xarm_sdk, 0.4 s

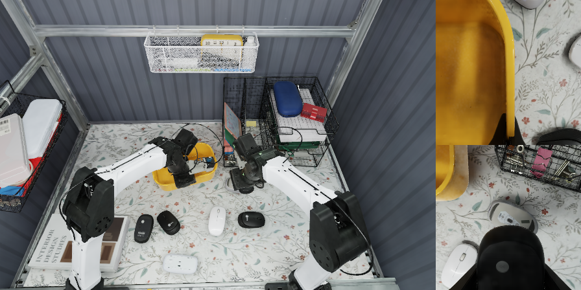R 338 -160 130, 34 9 -94, 26 -97 0, 58. L 366 36 90, 15 -21 -97, -96 -28 -9, 2. Camera -118 -50 886, 63 -2 -77, -2 -100 1
right.set_servo_cartesian([338.2, -159.6, 130.1, 179.8, -20.6, 15.1])
right.set_gripper_position(556)
left.set_servo_cartesian([365.5, 35.7, 90.0, -174.6, -13.9, -74.8])
left.set_gripper_position(23)

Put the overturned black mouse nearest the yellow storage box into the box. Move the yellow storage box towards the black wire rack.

right.set_servo_cartesian([338.5, -159.4, 130.6, 179.8, -20.7, 15.1])
right.set_gripper_position(171)
left.set_servo_cartesian([365.7, 35.7, 62.2, -174.5, -14.1, -74.9])
left.set_gripper_position(0)
